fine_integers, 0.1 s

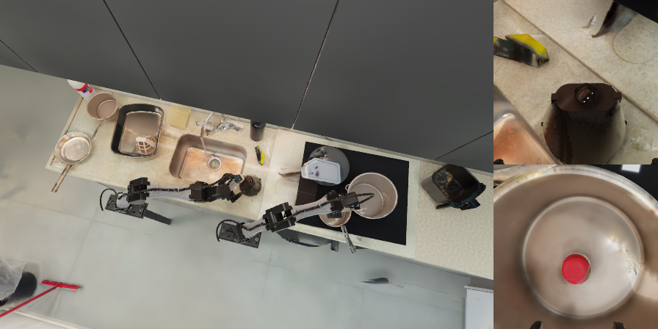R 225 -729 109, 8 -26 -96, -97 -25 -1, 43. L 228 -249 141, 57 -56 -59, -71 -71 -2, 90. Camera -70 -366 1477, 29 7 -95, 24 -97 0
22470,-72909,10930,23397,-18159,3428,4269,22838,-24930,14057,23429,-9842,11934,8996

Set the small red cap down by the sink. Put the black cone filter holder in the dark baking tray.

22671,-73413,9932,23806,-18028,3591,4190,22504,-26147,14573,23353,-9651,12119,9094
